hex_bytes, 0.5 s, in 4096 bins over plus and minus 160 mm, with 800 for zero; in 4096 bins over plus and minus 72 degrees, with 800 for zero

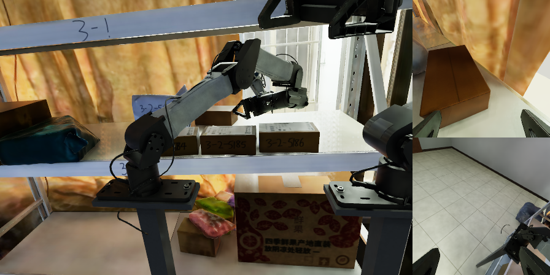R 102 -16 299, -80 42 -42, -53 -20 82, 92. L 118 223 886, -68 28 68, 71 -1 70, 91. Camera 278, -3 34 94, 100 9 0

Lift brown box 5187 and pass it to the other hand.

8008008008008008000168128737997CF7FF7AA000
